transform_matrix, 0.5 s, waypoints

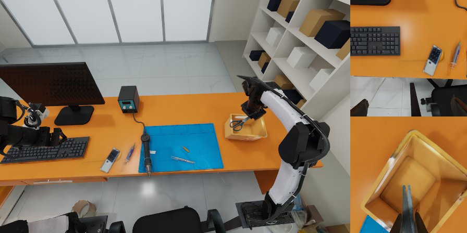R 419 -437 176, 22 -31 -92, -91 -41 -7, 12. L 268 441 312, 46 -1 -89, -1 -100 0, 92. Camera -78 -3 806, 64 -4 -76, -8 -100 -1
right matrix: 0.359 -0.907 0.219 0.419 -0.855 -0.414 -0.313 -0.437 0.375 -0.075 -0.924 0.176; gripper: 0.012
left matrix: 0.887 -0.012 0.462 0.268 -0.011 -1.000 -0.006 0.441 0.462 0.001 -0.887 0.312; gripper: 0.092

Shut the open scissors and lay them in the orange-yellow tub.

right matrix: 0.152 -0.970 0.192 0.429 -0.894 -0.218 -0.391 -0.492 0.421 -0.112 -0.900 0.175; gripper: 0.000
left matrix: 0.886 -0.012 0.463 0.269 -0.011 -1.000 -0.006 0.441 0.463 0.000 -0.886 0.312
